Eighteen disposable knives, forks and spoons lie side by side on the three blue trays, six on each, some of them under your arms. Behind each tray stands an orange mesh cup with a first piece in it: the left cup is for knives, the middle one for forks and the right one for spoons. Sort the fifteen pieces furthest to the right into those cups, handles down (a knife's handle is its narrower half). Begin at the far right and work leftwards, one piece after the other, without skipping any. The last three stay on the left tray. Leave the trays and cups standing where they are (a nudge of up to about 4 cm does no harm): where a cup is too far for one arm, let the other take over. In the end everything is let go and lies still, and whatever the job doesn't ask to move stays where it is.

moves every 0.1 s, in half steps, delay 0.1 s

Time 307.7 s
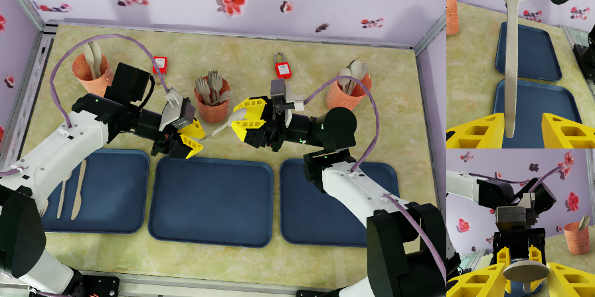C570 R512654322402491518515527595031 L494676313590539481491474404029

R581538555488536477490 L427466513498496502500
R573536548488532477490 L427466519500490502500
R572526546490532477490 L430476520503482506521
R574522544492532477490 L432478528505476510521
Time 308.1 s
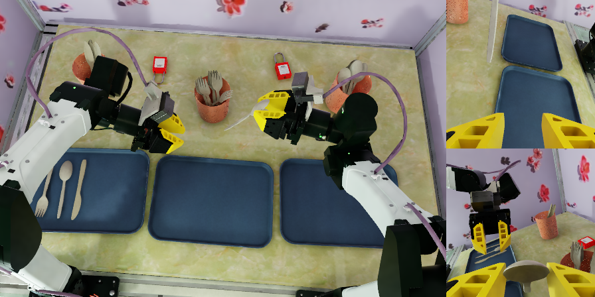C570 R524658329406501534532528590031 L483675316589542485497471404034

R576514541494532478490 L433480536509466513512
R576512539494530478490 L431482536512460517500
R578508537496530478490 L429484535512454519500
R577504535496530476490 L425486541516450519500
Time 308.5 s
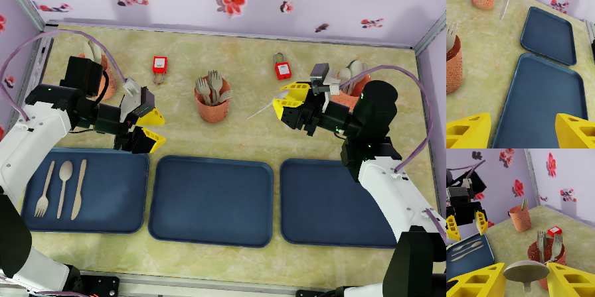C570 R535659335412510547548526584031 L472677320587549498515469406050

R579502533496528476490 L423490539516448519500
R579500531496528476490 L421494537518446516500
R579502529496528476490 L423492535518444516500
R577506529494528476490 L423492535520442518500
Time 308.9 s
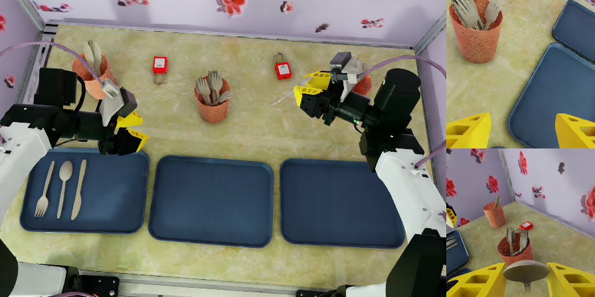C570 R547657342421518559561520576031 L461680323580558518540471413050

R577508529492526475490 L423490535522442518500
R579508531492526475490 L423488537522442518500
R581516533490526475490 L421488537522440516500
R583530535486528475490 L419488537524440516500
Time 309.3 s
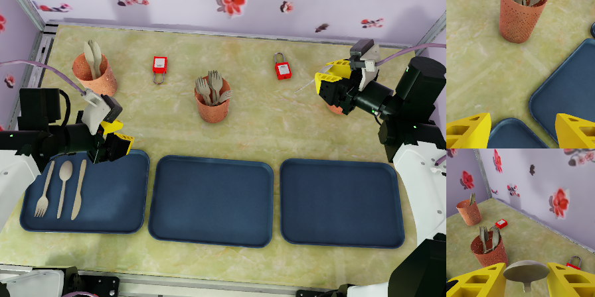C570 R558652346432524569572511568031 L450685324566565537564477426050

R583540535482528478490 L419488533526438518500
R583544535482528478490 L419486533526438518500
R583540535482526478490 L417480534528438518500
R585536534484526477490 L415478536530438517500
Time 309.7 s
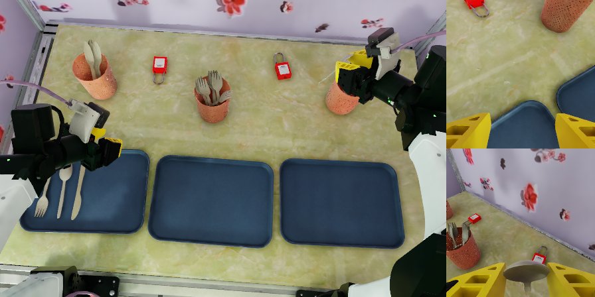C570 R570652352444532577582504558031 L440690324548570553582484446050

R583540531482526478490 L413474538532436517500
R581548525478526478490 L413470538534436517500
R577548529478526482490 L434478526527450514500
R577546535481526486490 L457488510523466510500
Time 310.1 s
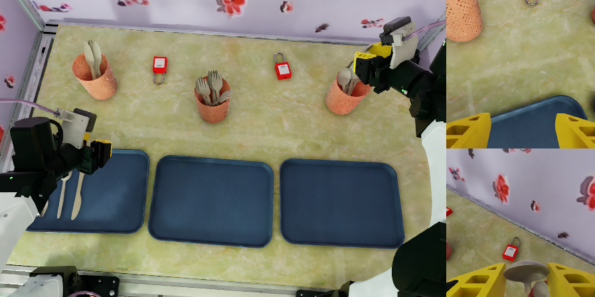C570 R580652357458539582588497547031 L429695324527572565595493469050

R567564532477524492490 L476488506519480506500
R555584529474520498490 L485482507518488504500
R538602519470516503490 L490466519522492504500
R527612512468514505490 L492458525524494504500
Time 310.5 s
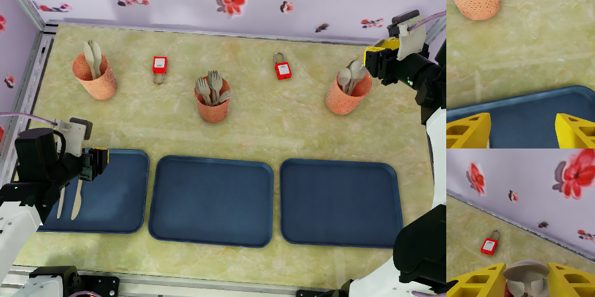C570 R588657362467546583592495539031 L425700321519574565597495477050

R520608502468512507490 L494454527524494502500
R514598499471512509490 L494454527524496502500
R510590495473510508490 L494454527524496502500
R505586491473508508490 L494454527524496504500
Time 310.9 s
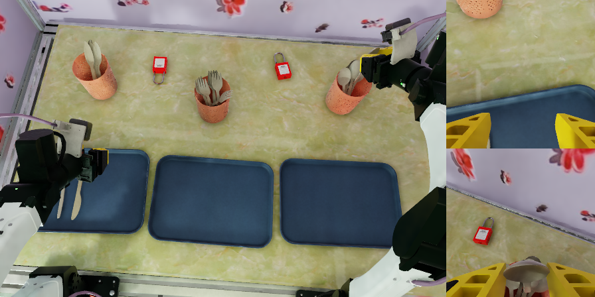C570 R590666364470552580593499536031 L425700320518574565597495478050

R505584490475506508490 L496460524522496502500
R503582488475506508490 L498472518516496503500
R503580486477504508490 L499486512508498501500
R503578486476504506490 L501494506
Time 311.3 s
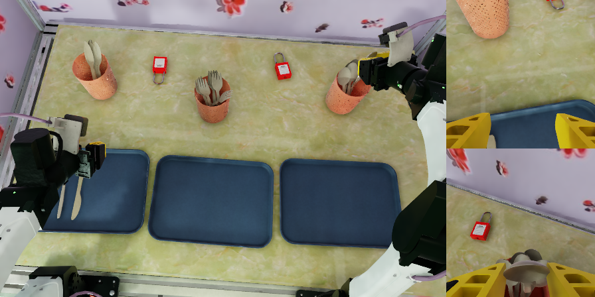C570 R591671365471555578594502534031 L425695323516568572598498480050

R501574486478504506490
R501576484478504506490
R499576484476504506490
R499578484476504506490
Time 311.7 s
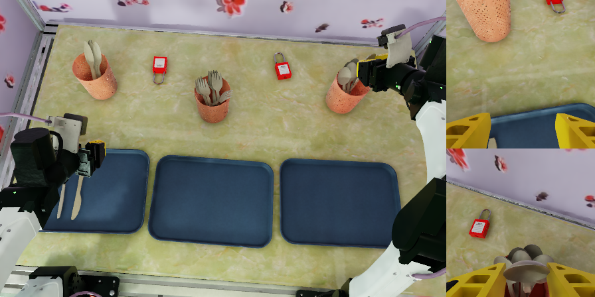C570 R591673365471556577594503533031 L424694324516567573598499480050

R499578484476504506490
R499576484476502506490
R497570484478502506490
R496564482480502506490
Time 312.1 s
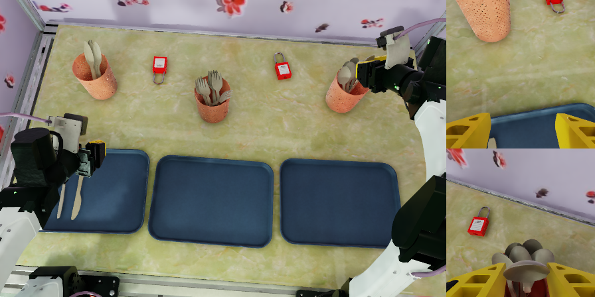C570 R591675365471558576594504533031 L424694324516567573598499480050

R496558482482502506490
R496558482482502506490
R497552486484502505490
R499536490488502505490
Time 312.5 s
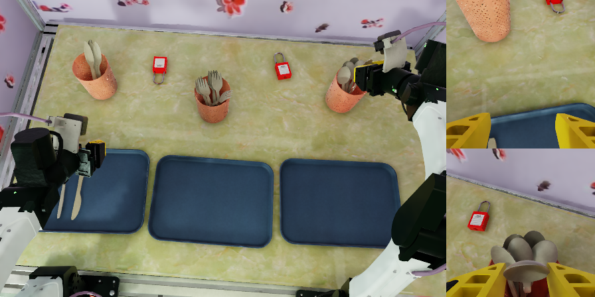C570 R591679364470560574594507532031 L424694324516567573598499480050

R499518494492502503490
R500506496
hold
R500496500
